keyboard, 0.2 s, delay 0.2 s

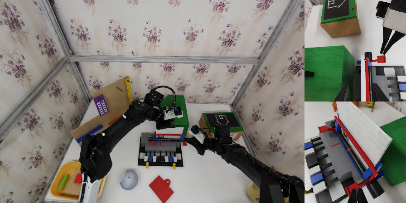R 192 717 396, -72 53 45, 52 -1 85, 0. L 104 630 449, 74 67 8, -2 14 -99, 33. Camera 851, 0 72 70, 100 1 0

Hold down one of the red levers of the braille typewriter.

L> x1
